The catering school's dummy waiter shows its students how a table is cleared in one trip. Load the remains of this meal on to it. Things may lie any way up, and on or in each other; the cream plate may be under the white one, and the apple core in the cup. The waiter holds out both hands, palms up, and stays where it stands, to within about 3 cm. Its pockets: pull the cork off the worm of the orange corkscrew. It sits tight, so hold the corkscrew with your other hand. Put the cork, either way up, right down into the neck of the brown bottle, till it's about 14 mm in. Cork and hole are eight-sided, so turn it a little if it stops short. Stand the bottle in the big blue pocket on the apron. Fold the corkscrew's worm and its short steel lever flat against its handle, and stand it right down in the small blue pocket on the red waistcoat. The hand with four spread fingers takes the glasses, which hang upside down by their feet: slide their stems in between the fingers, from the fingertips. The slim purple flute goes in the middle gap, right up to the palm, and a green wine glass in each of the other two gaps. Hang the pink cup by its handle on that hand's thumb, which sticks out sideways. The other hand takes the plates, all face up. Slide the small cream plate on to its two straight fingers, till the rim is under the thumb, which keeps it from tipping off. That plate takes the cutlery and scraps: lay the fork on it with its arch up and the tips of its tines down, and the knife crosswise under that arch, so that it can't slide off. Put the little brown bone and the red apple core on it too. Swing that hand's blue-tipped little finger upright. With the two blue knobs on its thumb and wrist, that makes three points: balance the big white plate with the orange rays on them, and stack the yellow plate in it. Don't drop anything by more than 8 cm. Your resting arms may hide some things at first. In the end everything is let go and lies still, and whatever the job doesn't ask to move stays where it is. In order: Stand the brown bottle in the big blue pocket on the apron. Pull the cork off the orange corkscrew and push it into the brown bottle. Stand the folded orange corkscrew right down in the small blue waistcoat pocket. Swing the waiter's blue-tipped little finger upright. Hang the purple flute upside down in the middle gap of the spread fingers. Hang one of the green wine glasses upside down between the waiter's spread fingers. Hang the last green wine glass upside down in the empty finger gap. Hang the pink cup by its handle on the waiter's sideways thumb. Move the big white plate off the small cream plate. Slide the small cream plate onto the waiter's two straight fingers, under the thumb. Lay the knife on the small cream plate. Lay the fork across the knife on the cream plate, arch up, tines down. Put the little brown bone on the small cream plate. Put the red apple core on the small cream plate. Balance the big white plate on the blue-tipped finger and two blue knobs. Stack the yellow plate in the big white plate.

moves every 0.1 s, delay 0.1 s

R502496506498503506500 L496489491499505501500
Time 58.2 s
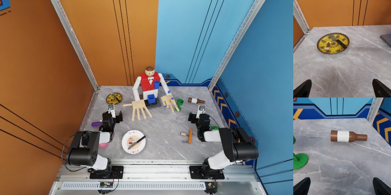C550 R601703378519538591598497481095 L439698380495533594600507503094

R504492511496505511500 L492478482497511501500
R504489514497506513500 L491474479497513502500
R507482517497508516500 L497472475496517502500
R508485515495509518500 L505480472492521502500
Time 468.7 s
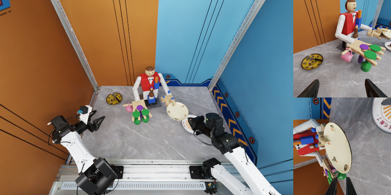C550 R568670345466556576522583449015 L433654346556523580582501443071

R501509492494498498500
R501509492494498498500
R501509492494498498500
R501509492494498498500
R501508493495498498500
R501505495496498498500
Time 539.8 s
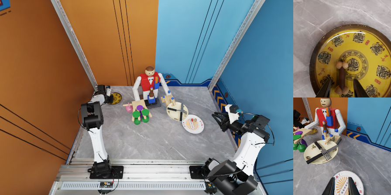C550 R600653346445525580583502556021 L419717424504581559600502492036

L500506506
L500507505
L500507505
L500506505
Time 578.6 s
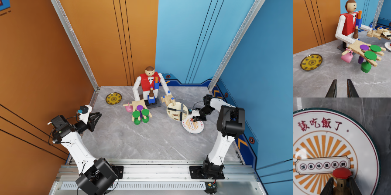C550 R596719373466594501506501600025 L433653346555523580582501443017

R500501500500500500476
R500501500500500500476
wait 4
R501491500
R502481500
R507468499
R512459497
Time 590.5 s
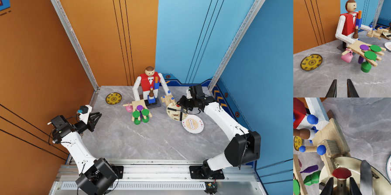C550 R559674378463577553582554479025 L433653346555523580582501443017

R499505501
R499503501
hold
hold
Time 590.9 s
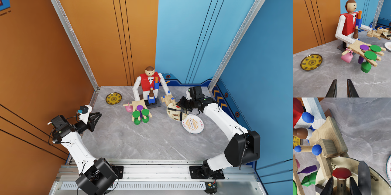C550 R559676378463577553582554479025 L433653346555523580582501443017

hold
hold
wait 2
R500500500499499500514
R500500500499499500506
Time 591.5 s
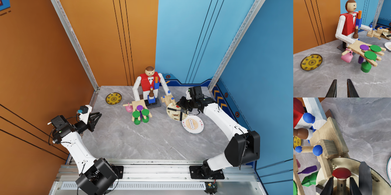C550 R559676378463576553582554479025 L433653346555523580582501443017

R500500500499499500505
hold
hold
hold
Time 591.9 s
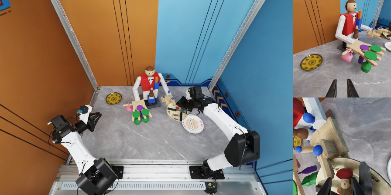C550 R559676378463576553582554479031 L433653346555523580582501443017

hold
R503491497
R505481493
R508466489
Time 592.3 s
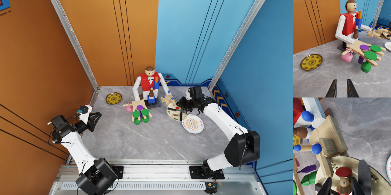C550 R559675377463577552582553479031 L433653346555523580582501443017

R511455485
R510463487
R506479489
R503498490
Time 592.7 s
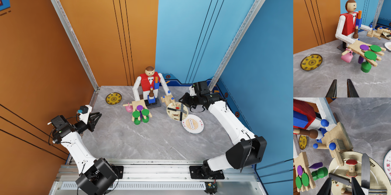C550 R561663375463575554582554481031 L433653346555523580582501443017

R502505494497500499500
R502503497
R501502498
hold
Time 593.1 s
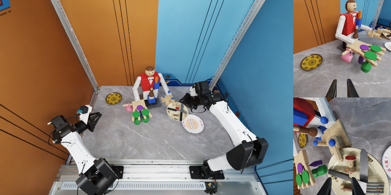C550 R561663373463577552582553480031 L433653346555523580582501443017

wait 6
R515501493497503504500
R528501487495506507500
R537500483493507509500
R535505479493507510486
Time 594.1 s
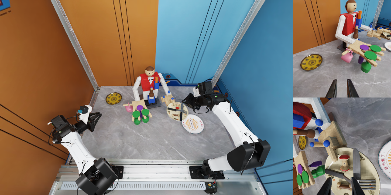C550 R567663372463577553579555475031 L433653346555523580582501443017

R530512477493505510486
R527518475493504510493
R526521477494503510500
R525522478495503510500
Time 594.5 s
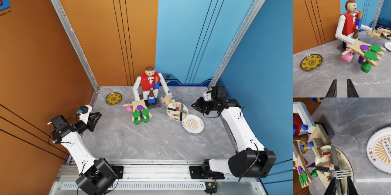C550 R580666365462576552571560464017 L433653346555523580582501443017

R522523479496502509500
R521524480497502509500
R520525480499501509500
R520524481500501509500
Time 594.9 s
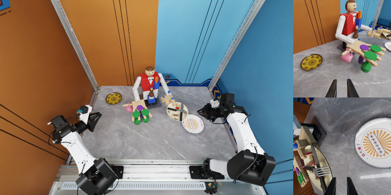C550 R590675358460576551563563455017 L433653346555523580582501443017

R519525483501501509500
R519524485503501509500
R518524485504501508500
R518525485505502509500
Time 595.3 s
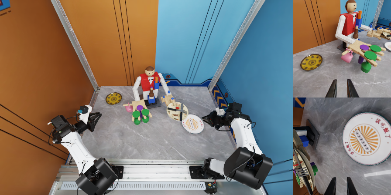C550 R598684351457574551555567450017 L433653346555523580582501443017

R517526486506502509500
R517526487507502510500
R515529489507502510500
R514532490508502510500
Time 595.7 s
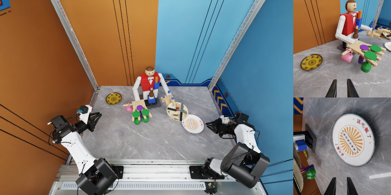C550 R606693345456569557546572448017 L433653346555523580582501443017

R511531491509502510500
R507520495508501507500
R503515498508500506500
R500513499508500505500
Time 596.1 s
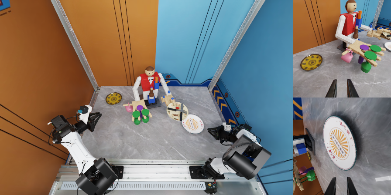C550 R611703342454564561538577449017 L433653346555523580582501443017

R499516497506501506500
R498516496505501506500
R498511498505500506500
R498509499504500505500
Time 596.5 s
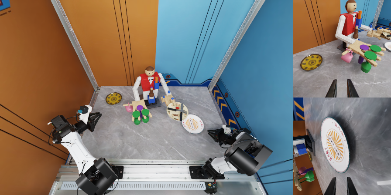C550 R612708340453560565536580452017 L433653346555523580582501443017

R497508499504500506500
R496508498503501506500
R496509497503501506500
R495507497503501506500
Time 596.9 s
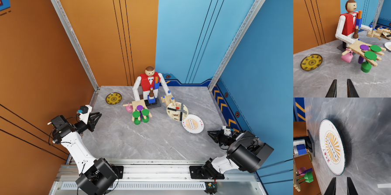C550 R613711340454558567536581454017 L433653346555523580582501443017

R495504498502501506500
R495502499502500506500
R495500500501500505500
R494500499501500506500
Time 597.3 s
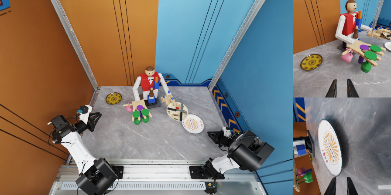C550 R613713340454557568535582455017 L433653346555523580582501443017

R494500499501500506500
R494500499501500506500
R494500499501500506500
R494500499501500506500
R494500499500500506500
R495500499500500505500
